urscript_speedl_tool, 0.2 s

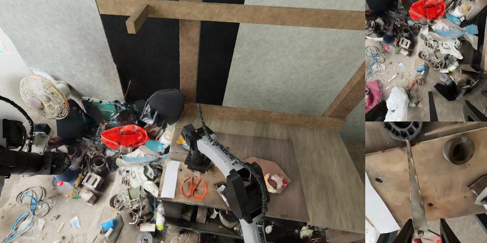R 67 789 400, 2 100 -4, 94 -3 -35, 34. L -416 564 314, 0 88 48, 100 0 0, 93. Camera 874, 0 75 66, 100 0 0

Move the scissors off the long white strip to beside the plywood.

speedl(in_tool([0.065, 0.257, -0.002, 0.00, 0.00, 0.32]), a=5) # right
rq_move(255) # right
speedl(in_tool([0.000, 0.000, 0.000, 0.00, 0.00, 0.00]), a=5) # left
rq_move(0) # left
